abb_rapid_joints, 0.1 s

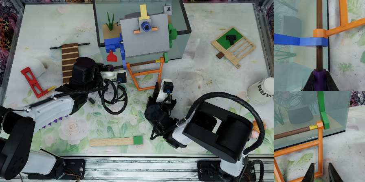R joints 57 115 29 60 56 30, 314 -75 45, 97 -2 -24, -6 -99 -15, 25. L joints -23 91 38 17 6 67, 373 125 73, 69 -42 -59, -69 -12 -71, 20. Camera -1 3 844, 34 2 -94, 1 -100 -2
T_ROB_R: MoveAbsJ [56.9,114.6,29.3,59.6,55.8,30.5], vmax, fine, tool0;
T_ROB_R: g_MoveTo 24.9;
T_ROB_L: MoveAbsJ [-23.3,91.1,37.6,16.9,6.3,67.2], vmax, fine, tool0;
T_ROB_L: g_MoveTo 19.8;

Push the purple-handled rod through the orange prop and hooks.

T_ROB_R: MoveAbsJ [55.8,102.7,25.8,51.5,50.0,24.0], vmax, fine, tool0;
T_ROB_R: g_MoveTo 18.6;
T_ROB_L: g_MoveTo 0.0;
